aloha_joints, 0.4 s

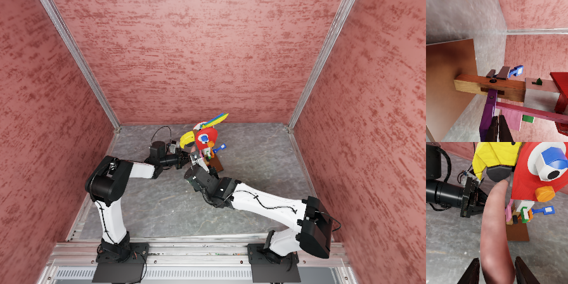R joints 62 81 64 -26 35 19, 267 -8 230, 79 25 -56, 40 -91 15, 34. L joints -16 114 54 38 47 -72, 418 46 114, 38 -89 -27, 8 -26 96, 0. Camera -124 -60 889, 64 0 -77, 0 -100 0
[-0.280, 1.996, 0.945, 0.656, 0.824, -1.253, 0.00, 1.078, 1.419, 1.114, -0.451, 0.603, 0.334, 0.38]

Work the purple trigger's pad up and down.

[-0.284, 2.115, 0.921, 0.747, 0.825, -1.250, 0.00, 1.078, 1.419, 1.114, -0.451, 0.603, 0.334, 0.00]
